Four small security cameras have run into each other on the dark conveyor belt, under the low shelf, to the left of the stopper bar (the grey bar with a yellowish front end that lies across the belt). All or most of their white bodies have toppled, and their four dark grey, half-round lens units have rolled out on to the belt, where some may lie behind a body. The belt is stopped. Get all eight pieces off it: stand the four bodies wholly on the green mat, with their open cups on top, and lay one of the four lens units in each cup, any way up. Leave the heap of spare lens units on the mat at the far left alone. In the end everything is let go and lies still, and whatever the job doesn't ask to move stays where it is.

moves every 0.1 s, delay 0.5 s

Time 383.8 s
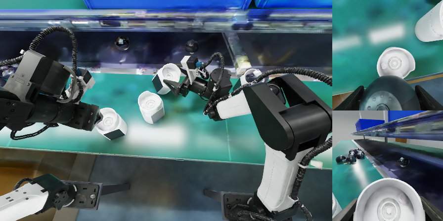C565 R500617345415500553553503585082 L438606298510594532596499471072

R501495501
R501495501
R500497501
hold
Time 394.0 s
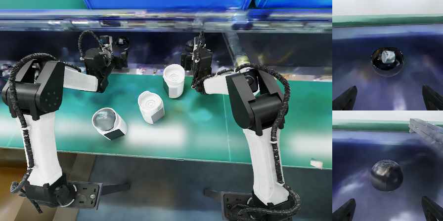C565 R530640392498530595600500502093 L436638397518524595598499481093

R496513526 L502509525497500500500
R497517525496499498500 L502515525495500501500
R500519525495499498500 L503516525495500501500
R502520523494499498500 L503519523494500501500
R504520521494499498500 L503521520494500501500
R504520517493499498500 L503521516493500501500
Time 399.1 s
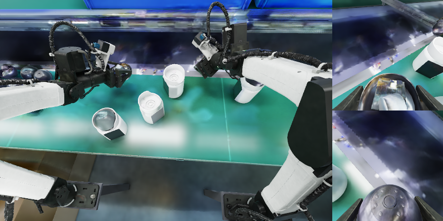C565 R533622363464570561572479566072 L456618351563545563576484436075

R481492480489497499490 L503488472501507508490
R481493483489497499490 L505482473504508508490
R482491485492498500490 L505477481506507505490
R483488486494498500490 L504474486508507504490
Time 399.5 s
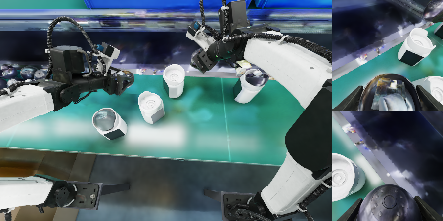C565 R526612358462578550566486573072 L461613338563555555572484433075

R485487487494499500490 L504473490509507504490
R486487489495499501490 L505472491510507503490
R486488490496499501490 L505471492510507503490
R487489489496500501490 L504472493510506502490
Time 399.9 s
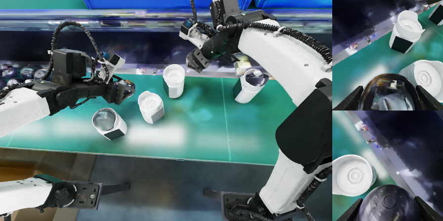C565 R521611354462584540563492577072 L462615329562564546568486429075

R487489490496500501490 L504472493510506502490
R486488490496500501490 L505472493510506502490
R488488491 L504472495510505501490
R490489492 L503473498509503500490
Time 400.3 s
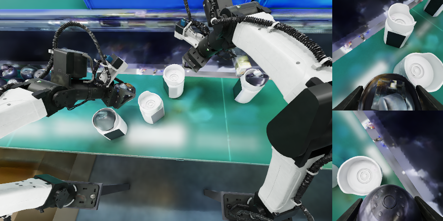C565 R518610352462586533561496579072 L463614325561567542564489424075

R492490493 L501475500509501499490
R493489495 L502476500509501498490
R492489497 L502476501509501497490
R493489497 L502475501509501497490
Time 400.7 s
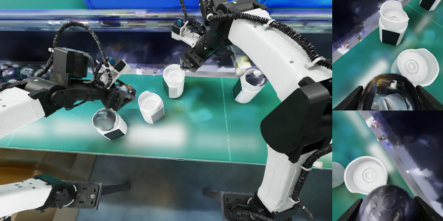C565 R516610351463588529561499580072 L464613323561569539560493420075

R495489498 L502479501508501497490
R498491499 L502486502505500498490
R500491500 L502493503503500499490
R501491500 L502497504
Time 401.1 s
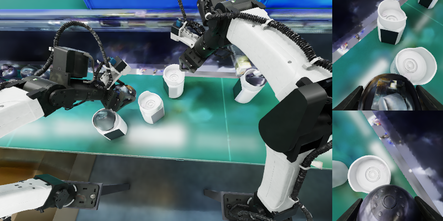C565 R515610350463589527561501579072 L464612322560570539559494419075

R500491500 L501497504
R500491500 L501497504
R500492500 L501498503
R500492500 L500499502
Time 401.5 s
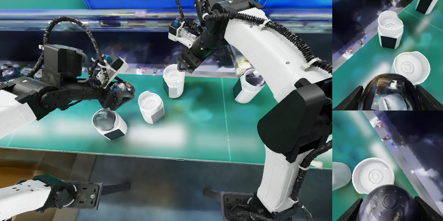C565 R514609349463589527561502579072 L464607322562566542558497419075

R501492500
R500493500
R500496501
hold
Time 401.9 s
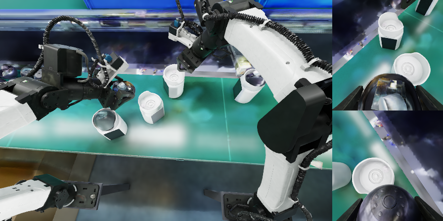C565 R514609349463589527561502579072 L465607322562565543558498419075

hold
R500502501
R500502501
R500502500
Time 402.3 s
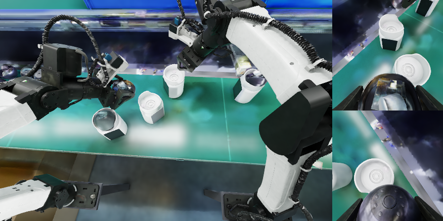C565 R514607349462588528561501579072 L465606322562565543558499419075

R500502500
R500503500
R500503500
R500503500
R492504500 L512503498
R483506499 L523504497
R476508499 L533506496
R471509500 L534507497
R475514504 L532506500499496499490
R480521507 L532504502499495499490
R489531509499503497490 L528508503500495498490
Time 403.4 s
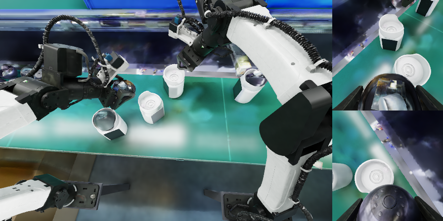C565 R513607349462588528561501579072 L466606322562565543557500418075

R495538510498503497490 L523512504500495498490
R499543509498503496490 L512519504499495499490
R501547507497503496490 L505524504499495499490
R501542507497503496490 L500527502498496500490
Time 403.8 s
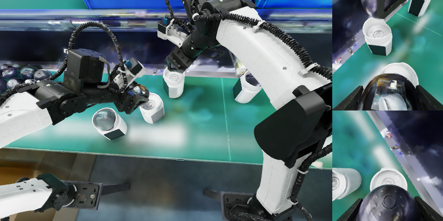C565 R504605346459587528558501581072 L478609319563566541554500416075

R500536508498503497490 L498530498497497500490
R500530508499502497490 L498525497497498501490
R501529506498502496490 L497519496497498501490
R502528504498502496490 L498515496497498501490
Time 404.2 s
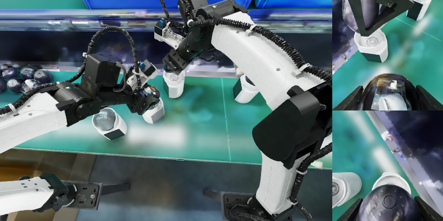C565 R502608347458586529559501581072 L485611320563564543555501417075

R502527504498502496490 L497515496497498501490
R502527504497502496523 L497516495496498501521
R502525504497502496523 L497516495496498501521
R501523503497502496520 L497514495496499501518
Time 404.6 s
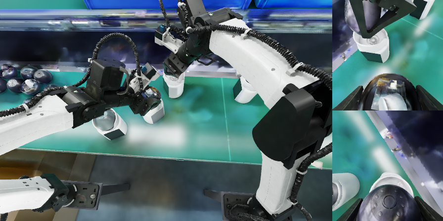C565 R502611347458586529559501581072 L486615321563564544557501418075

R501521501497501497500 L497512495497499502500
R501514499498501498500 L498508497
R501506499 L499505498
R503488498 L495491496
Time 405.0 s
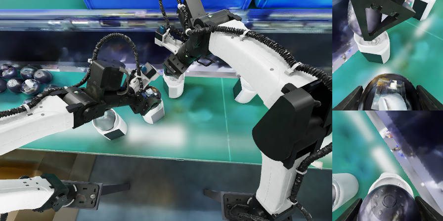C565 R502612348459586530559501580083 L486615321563563545557501418084

R504475496 L490478494
R507463493 L486467490
R509454491 L484454488
R513455483 L483448487
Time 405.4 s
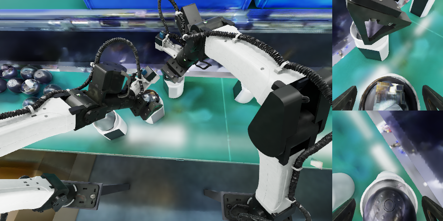C565 R502618348462588528561501580093 L485618320563565544558499418093

R516456475 L481450485
R519457468 L478456481
R521448465 L477460478
R522443464 L477460477
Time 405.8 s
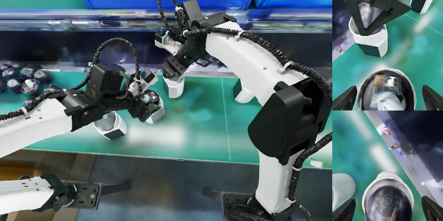C565 R502614349462588529561500579093 L483616317561567542558498418093

R523446462 L477459476
R524453462 L477459475
R524458462 L477459474
R524460462 L477460473500503500500
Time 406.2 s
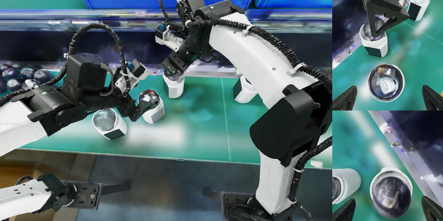C565 R504608345463589527561501579093 L479604313562565544559499419093

R524459461 L477460472500504500500
R520466467 L483471477500504500500
R515473475 L490480482500504500500
R511480482 L494489486499505500500
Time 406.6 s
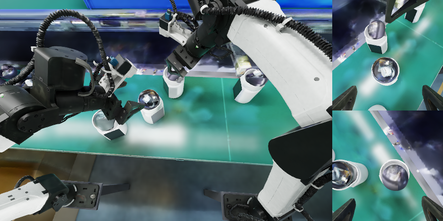C565 R508595337462588529561500579093 L473594308561565545560499420093

R510483485 L496490489500504500500
R509483486 L497487491501504499500
R509483487 L498486493502504499500
R507483488 L498486494502504499500
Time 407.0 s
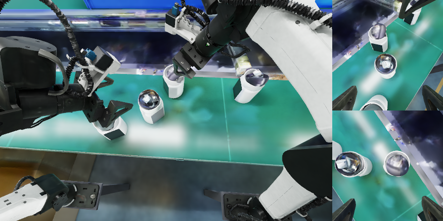C565 R512588331463588529562501579093 L468585303561565546561499421093

R504487491 L499489496502503499500
R500493495 L499495497
R498499499
R498502501
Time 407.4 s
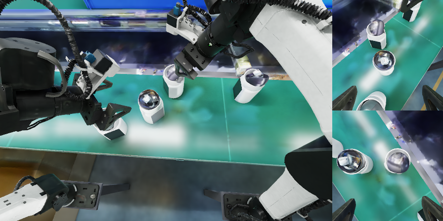C565 R513587329463589528562501579093 L467586302560567544560498420093

R499501502
R499501503
R499501503
R499501503
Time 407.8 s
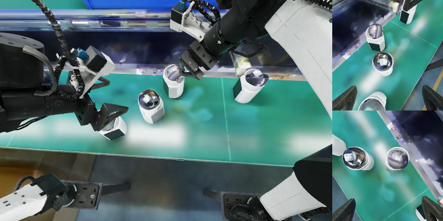C565 R515583326462588529561500580093 L467582300562565543557499418093

R499502503
R499502502
R499503502
R499503502
R499503502
R499503502
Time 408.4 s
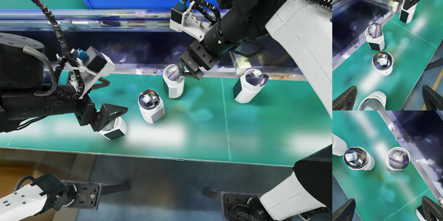C565 R515583326461588528560501580093 L466582300562565543557499418093

R499503502
R499503502
R499502502
hold
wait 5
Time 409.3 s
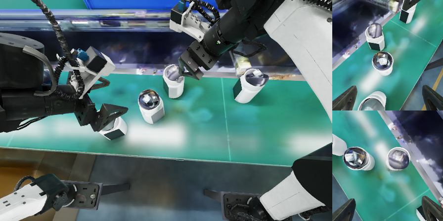C565 R514583327462588528560501580093 L466582300562565543557499418093

hold
hold
hold
hold
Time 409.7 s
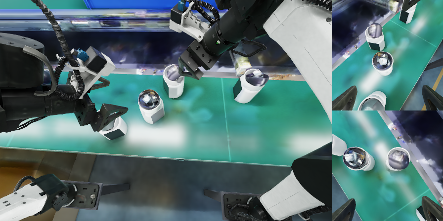C565 R514583327462588528560501580093 L466582300562565543557499418093

hold
hold
hold
hold
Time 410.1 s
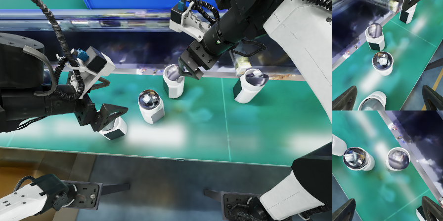C565 R514583327462588528560501580093 L466582300562565543557499418093

done
